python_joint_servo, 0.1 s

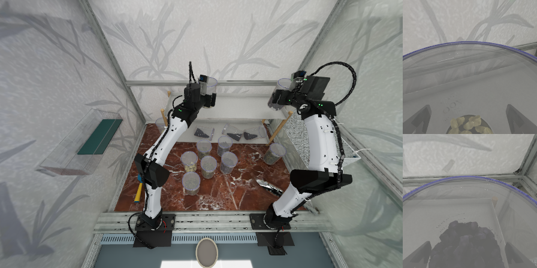R joints -7 106 132 -47 -2 -2, 509 -366 448, 93 -8 -36, -8 -100 0, 87. L joints -28 117 129 -18 -3 -1, 542 24 440, 90 -42 -11, -42 -91 1, 87. Camera -53 61 802, 64 0 -77, -1 -100 0
right.servo_j([-0.130, 1.842, 2.301, -0.816, -0.038, -0.029])
right.gripper.move(0.087)
left.servo_j([-0.495, 2.038, 2.250, -0.320, -0.052, -0.015])
left.gripper.move(0.087)

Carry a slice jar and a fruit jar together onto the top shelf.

right.servo_j([-0.140, 1.905, 2.339, -0.713, 0.023, 0.008])
right.gripper.move(0.047)
left.servo_j([-0.508, 2.104, 2.266, -0.213, -0.015, -0.004])
left.gripper.move(0.046)
